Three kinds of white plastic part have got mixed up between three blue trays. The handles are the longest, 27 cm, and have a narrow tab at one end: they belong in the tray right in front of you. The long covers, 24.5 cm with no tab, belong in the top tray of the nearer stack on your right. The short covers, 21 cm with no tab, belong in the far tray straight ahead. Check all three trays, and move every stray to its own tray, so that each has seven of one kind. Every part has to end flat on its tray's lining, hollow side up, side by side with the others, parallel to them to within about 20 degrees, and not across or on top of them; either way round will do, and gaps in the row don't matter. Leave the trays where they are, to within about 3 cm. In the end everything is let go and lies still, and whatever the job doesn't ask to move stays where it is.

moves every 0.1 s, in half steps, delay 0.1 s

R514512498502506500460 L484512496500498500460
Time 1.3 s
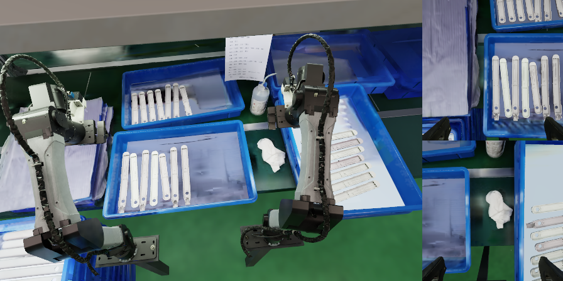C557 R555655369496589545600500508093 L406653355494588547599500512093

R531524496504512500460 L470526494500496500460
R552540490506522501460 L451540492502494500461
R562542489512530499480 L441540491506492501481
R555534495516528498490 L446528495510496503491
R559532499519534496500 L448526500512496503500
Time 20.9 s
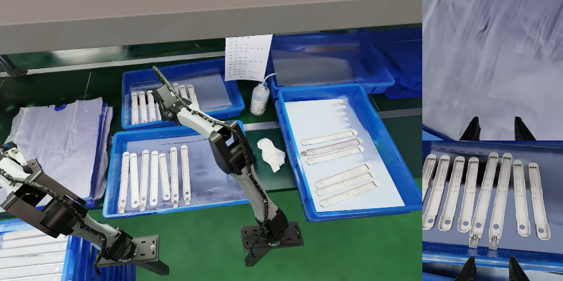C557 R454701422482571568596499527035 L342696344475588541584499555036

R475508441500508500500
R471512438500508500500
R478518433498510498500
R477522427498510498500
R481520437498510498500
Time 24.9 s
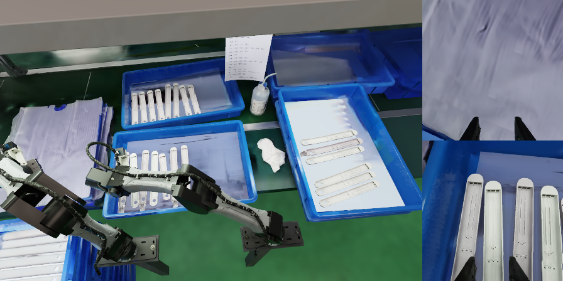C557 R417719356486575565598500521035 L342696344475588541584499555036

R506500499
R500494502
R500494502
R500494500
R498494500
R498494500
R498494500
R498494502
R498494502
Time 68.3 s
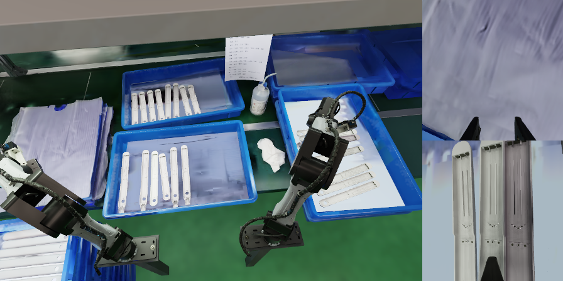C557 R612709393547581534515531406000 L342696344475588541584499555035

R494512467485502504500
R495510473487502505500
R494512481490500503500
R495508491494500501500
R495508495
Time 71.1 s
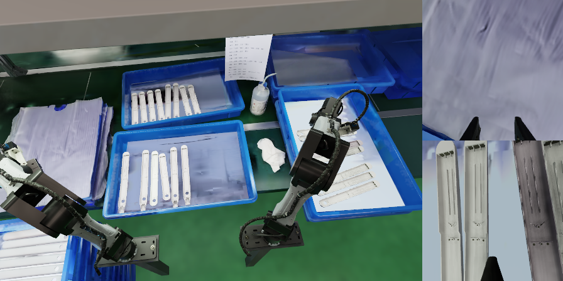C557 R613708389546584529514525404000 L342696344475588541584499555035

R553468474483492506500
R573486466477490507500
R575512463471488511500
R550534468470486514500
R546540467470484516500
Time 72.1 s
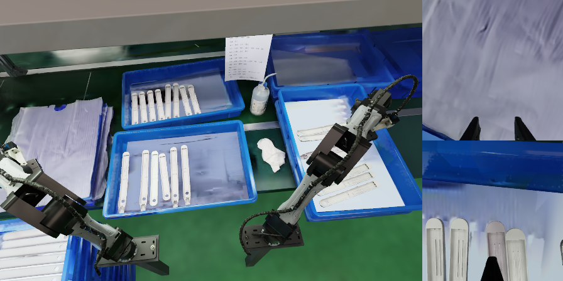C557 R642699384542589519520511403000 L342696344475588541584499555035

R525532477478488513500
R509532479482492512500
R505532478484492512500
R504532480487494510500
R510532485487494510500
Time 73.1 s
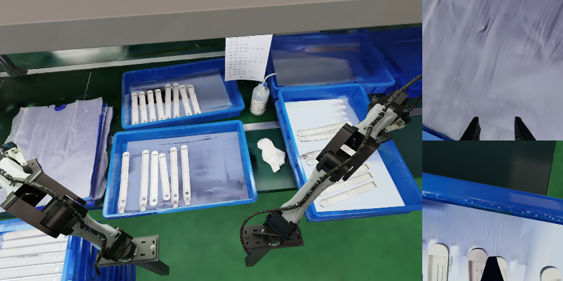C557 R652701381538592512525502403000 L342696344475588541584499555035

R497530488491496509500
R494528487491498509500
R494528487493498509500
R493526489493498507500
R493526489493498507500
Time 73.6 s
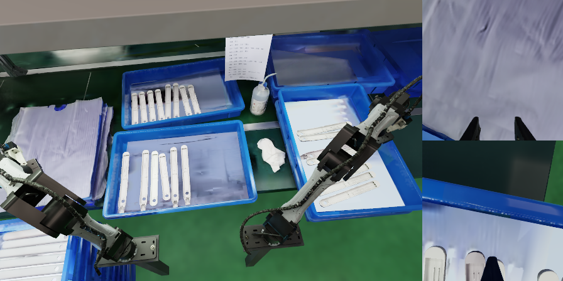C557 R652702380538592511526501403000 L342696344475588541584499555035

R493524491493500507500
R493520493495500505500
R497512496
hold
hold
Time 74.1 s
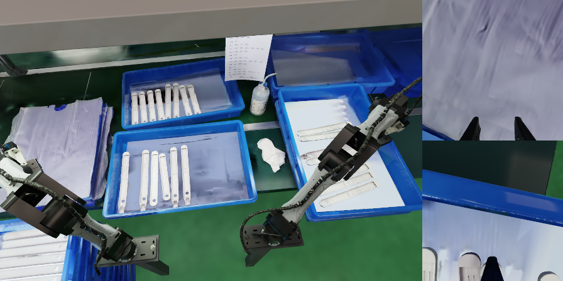C557 R652705379535593509526499404000 L342696344475588541584499555035

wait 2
R498512500
R500524502
R502530502
R507528507
R509524509
R507522509
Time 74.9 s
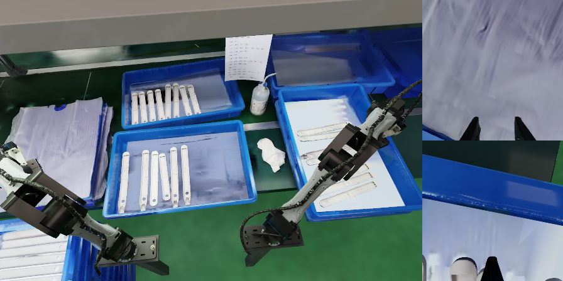C557 R651709379534594508526498404000 L342696344475588541584499555035

R503520506
R500518504
R494512503
R490504503
R484500500
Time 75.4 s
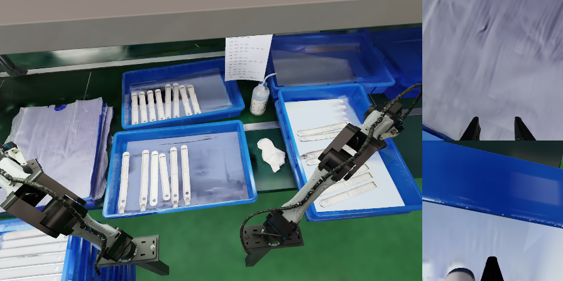C557 R651713379534594508526499404000 L342696344475588541584499555035

R482498500
R482498502
R479498508
R478498513
R476498517
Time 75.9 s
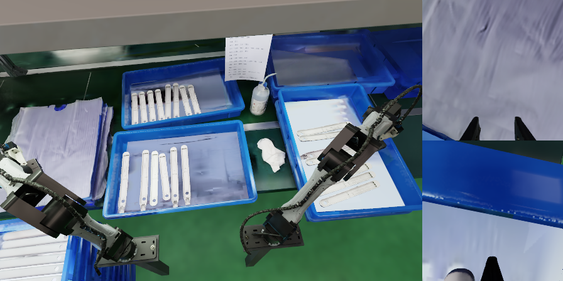C557 R651713379536593509526499403000 L342696344475588541584499555035

R473498521
R473498523
R475498523
R477498523
R481498524
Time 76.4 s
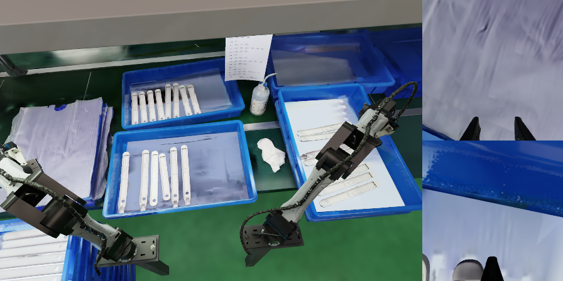C557 R648713382535593509527499404000 L342696344475588541584499555035

R485498522
R487500521
R490500519
R492498515
R495496511
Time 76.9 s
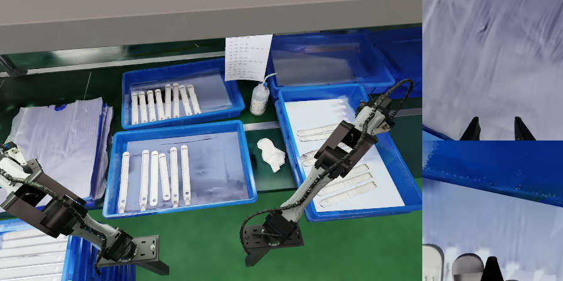C557 R646713384534593509527499404000 L342696344475588541584499555035

R497484506
R502474502
R498460502
R494452501
R474448499501498494500
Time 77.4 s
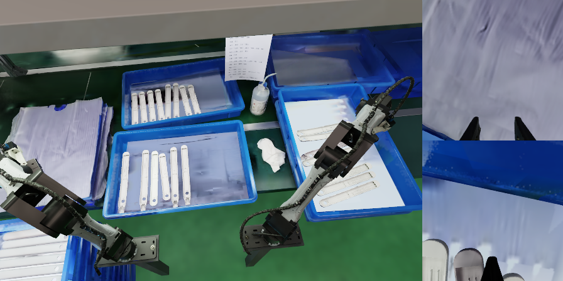C557 R645711384534594508527499404000 L342696344475588541584499555035

R456444497503496490500
R430444494506492487537
R422440495510490481537
R447446502511492479523
R461456505513494479500
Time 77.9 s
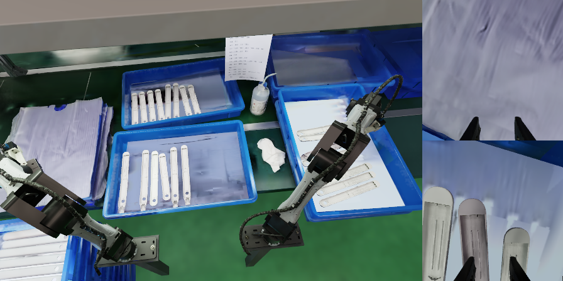C557 R632707381533594509532497405036 L342696344475588541584499555035

R471466507511496479500
R466474502510496481500
R471468505510496481500
R487462510512500483500
R495464509512502483500
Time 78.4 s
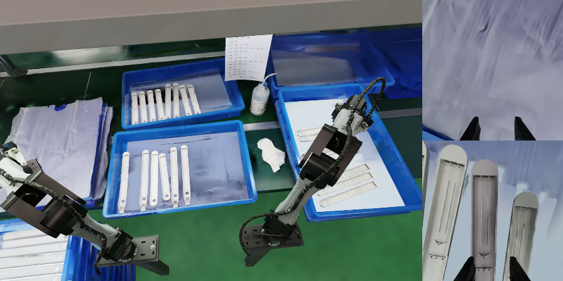C557 R623707380537592512538497407036 L342696344475588541584499555035

R493468507510502485500
R488472503508500487500
R487470505508500487500
R489468505510500487500
R487470505510500487500
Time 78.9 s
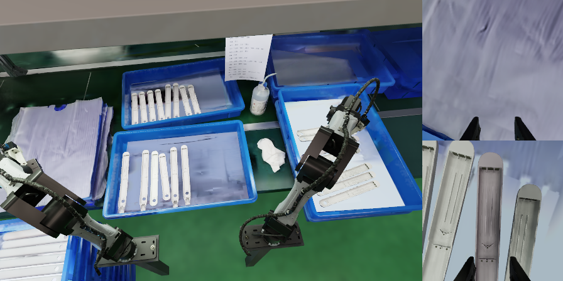C557 R621706380540591514539498408036 L342696344475588541584499555035

R489470505510500487500
R497470508510502487500
R503470508507504489500
R505470507507504489500
R503472506507504491500
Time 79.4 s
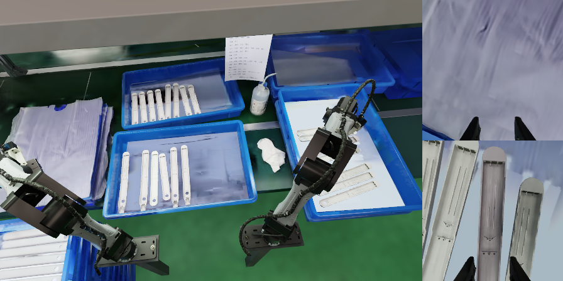C557 R619706379541590516540498408036 L342696344475588541584499555035

R503472506507502491500
R503476506507502493500
R504484502505502495500
R502494500
hold
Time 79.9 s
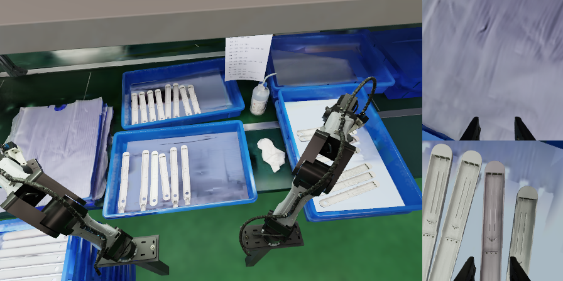C557 R619702380545587518539499408036 L342696344475588541584499555035

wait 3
R506514503500504500500
R513526508500508500500
R513528508498508502500
R509532505498506502500
R508532503496504503500
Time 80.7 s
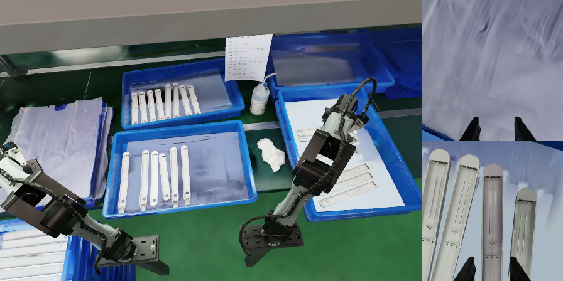C557 R620703381546587518536500407036 L342696344475588541584499555035

R506530503
R504538500
R504538500
R502540498
R504538500
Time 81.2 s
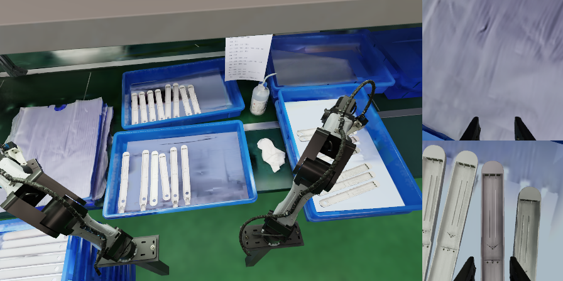C557 R621706381546587518535500406036 L342696344475588541584499555035

R502538500
R502540500
R502538500
R502534500
R502528500
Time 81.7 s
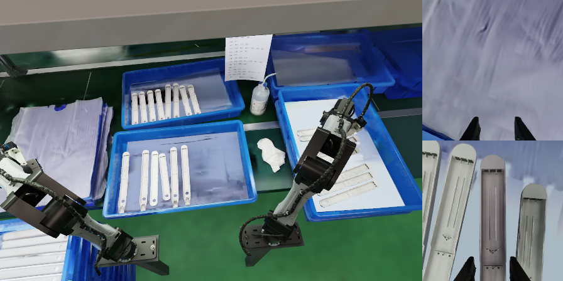C557 R621709381546587518535500406036 L342696344475588541584499555035

R502524500
R502524498
R500524498
R500520498
R500512498
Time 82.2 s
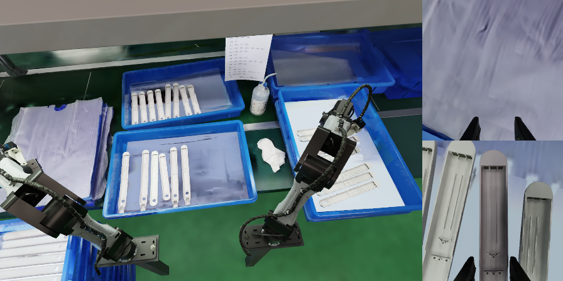C557 R621711381546587516535499406036 L342696344475588541584499555035

hold
hold
hold
R500500500500500500478
R500500500500500500478
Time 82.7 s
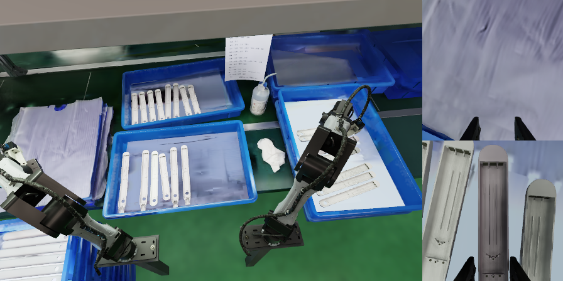C557 R621712381545588516535499406031 L342696344475588541584499555035

R500500500500500500488
R500500500500500500489
R500500500500500500489
R500500500500500500489
R500482500
R500464500
R500438500
R502414502
R498384502
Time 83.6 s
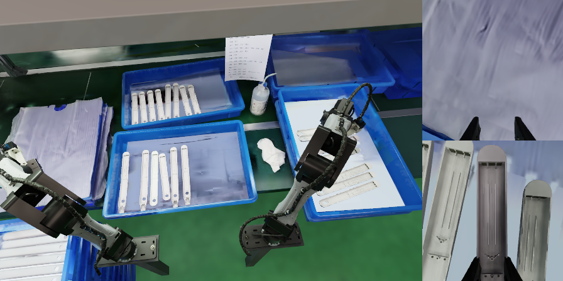C557 R621709381545588515535498406025 L342696344475588541584499555035

R490364497502496498490
R487390492
R485424488
R486462486
R487478490
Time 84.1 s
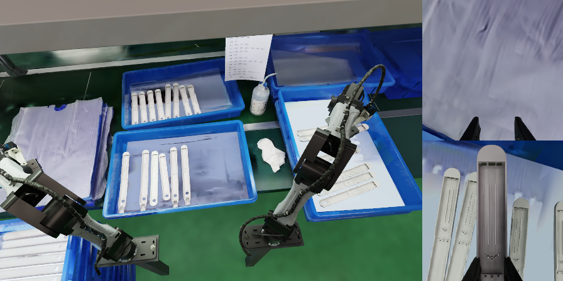C557 R621694382545588516535499406025 L342696344475588541584499555035

R492474497
R494472499
R496472502504498497490
R500474504506498497490
R502480504504498497490
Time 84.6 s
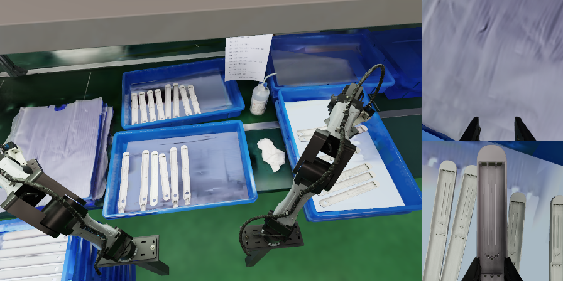C557 R620693381544588515536498407025 L342696344475588541584499555035

R502490504
hold
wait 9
R484490500500498500490
R468476500500494500490
R442470499500490500490
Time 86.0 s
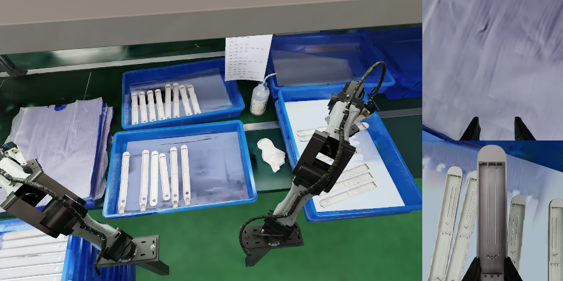C557 R619691382545588517537498407025 L342696344475588541584499555035

R424464497502488500490
R436472492502490500490
R433490486498490502490
R429506483496490502490
R415510486496488503490
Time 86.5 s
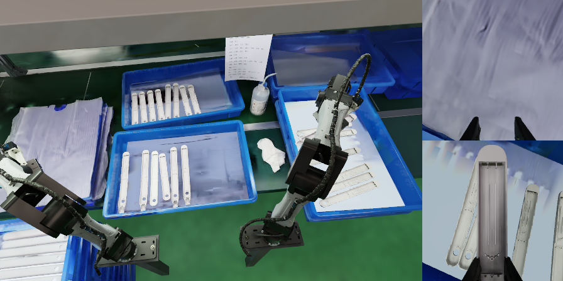C557 R606684384544587524547500412025 L342696344475588541584499555035

R433506488498490502490
R437502488498490500490
R433508488498490500490
R421512488498486500490
R435510488498488500490
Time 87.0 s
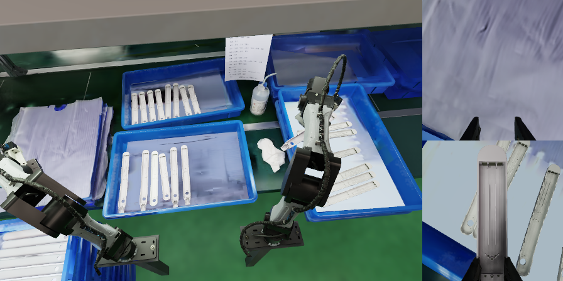C557 R590685384540587528558500419025 L342696344475588541584499555035

R441512487498488500490
R437514488498486498490
R423518491498482498490
R438512495500486498490
R444510495502488498490
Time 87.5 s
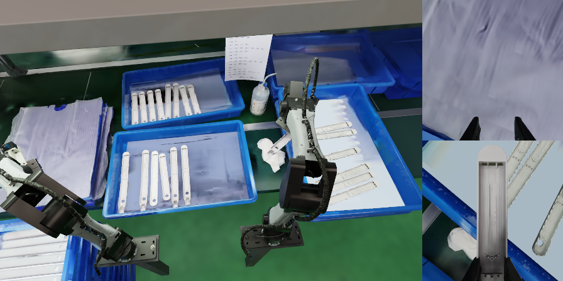C557 R573687383535588533570499429025 L342696344475588541584499555035

R442512497502486498490
R426516495502482498490
R440512497502486498490
R444514497502486498490
R442516499502484498490
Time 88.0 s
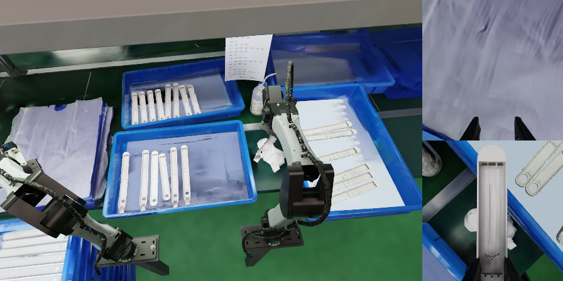C557 R558688383529588538580499440025 L342696344475588541584499555035

R428522499502480498490
R442518499502484500490
R446522497502486500490
R442524497502484500490
R428532493502480498490
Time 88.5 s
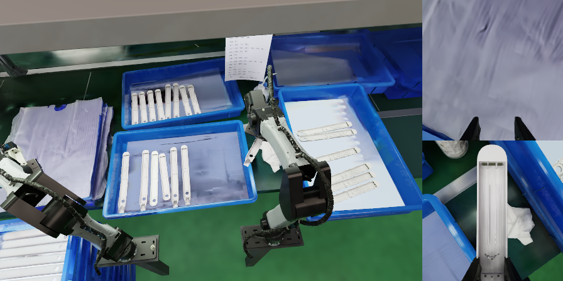C557 R545691383523588542589499453025 L342696344475588541584499555035

R442526495502484498490
R444530493502486500490
R442532493502486500490
R431540490500480498490
R444536493500484498490
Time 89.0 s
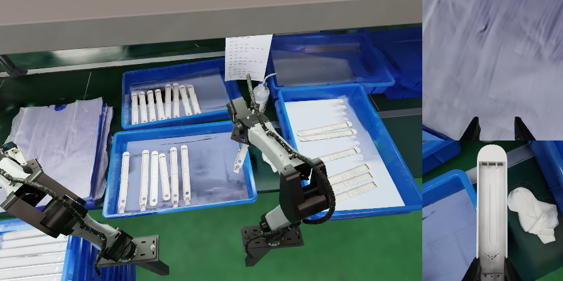C557 R530695381515587546595500469025 L342696344475588541584499555035

R446540493500486498490
R443544491498486498490
R429550485498482498490
R445542489498486498490
R449542490500488498490
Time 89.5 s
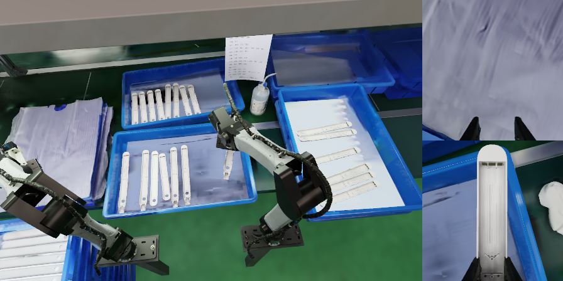C557 R515701379508587548599500485025 L342696344475588541584499555035

R445542489500488498490
R431550484500484498490
R447546488498490498490
R451546488498492498490
R447544490500492498490
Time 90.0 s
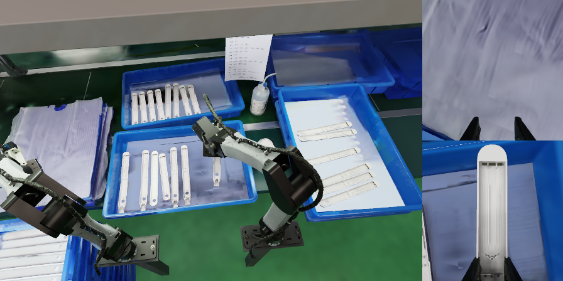C557 R502706376502587549600500498025 L342696344475588541584499555035

R431548484500488498490
R445540489500492500490
R446538493502494500490
R440534495504496502490
R432536494504494502490
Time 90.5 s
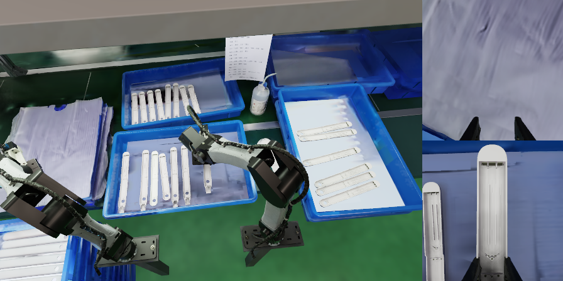C557 R490714372498588547600498507025 L342696344475588541584499555035

R438532495504494502490
R460534501
R475536507
R483538508
R489534507502504498490
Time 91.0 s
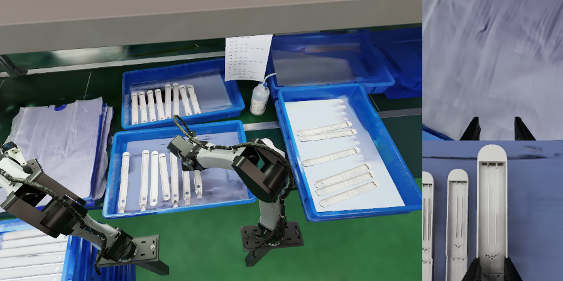C557 R480720369494588547599500513025 L342696344475588541584499555035

R495530505
R501528506
R503530506
R508534503
R510534501
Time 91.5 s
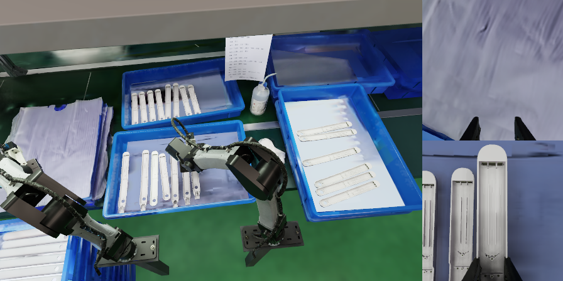C557 R478723370493587548599501514025 L342696344475588541584499555035

R512534499500504496490
R514534498500504496490
R514532498498504496490
R514528498499504494490
R514524498499504494490
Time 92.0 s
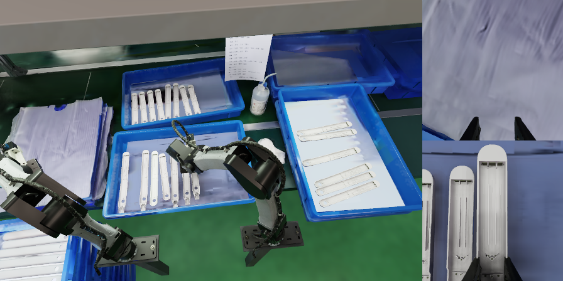C557 R478725370492587549599501514025 L342696344475588541584499555035

R514522498499504494490
R514522498499504494490
R514522498499504494490
R512520497498504496490
R510514497
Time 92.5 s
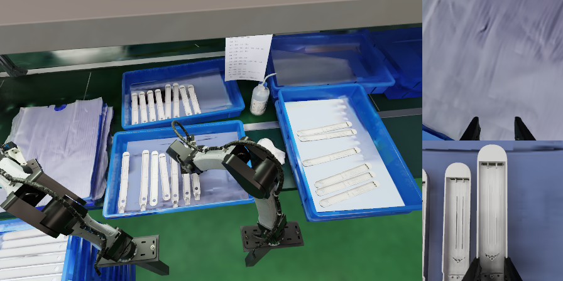C557 R478727370494587549599500513025 L342696344475588541584499555035

R506506501
hold
hold
hold
hold
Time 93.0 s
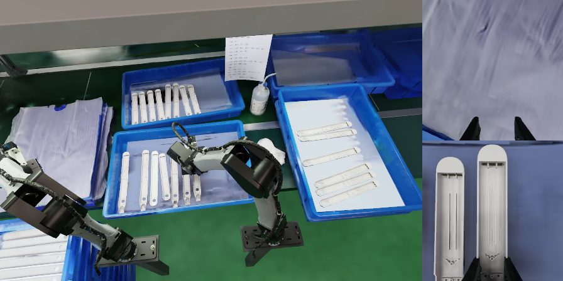C557 R479728370495587548599499512025 L342696344475588541584499555035

R500500500500500500514
R500500500500500500510
R500500500500500500506
hold
hold
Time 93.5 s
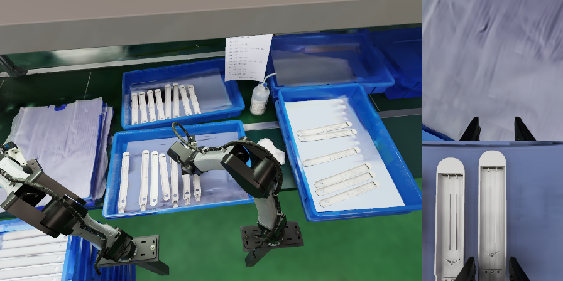C557 R479728370495587549599499512035 L342696344475588541584499555035

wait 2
R500484498
R500468498
R500452500
R498436504
R468404498
R445382489503500504500
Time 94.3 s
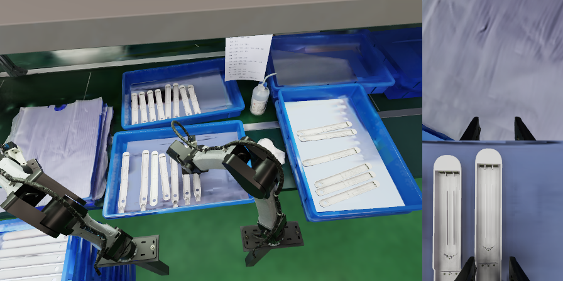C557 R480726369497588547599497512035 L342696344475588541584499555035

R428392481
R425416469
R463458471
R467490472495504491500
R459502471495504491500
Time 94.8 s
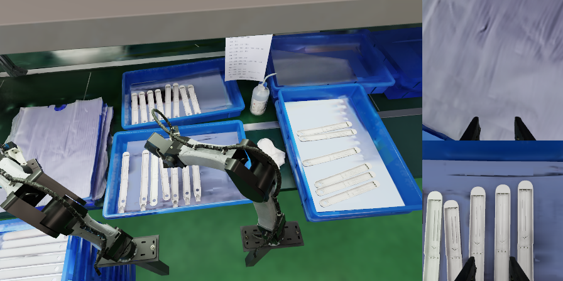C557 R465709367492586550599502513035 L342696344475588541584499555035

R435494472497504494500
R421492466
R423496469
R451500476
R458512479
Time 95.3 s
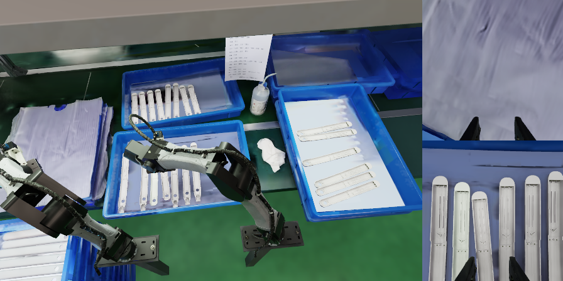C557 R450710362493587549599500513035 L342696344475588541584499555035

R464518482
R464518484
R468520484
R475518487
R479514491
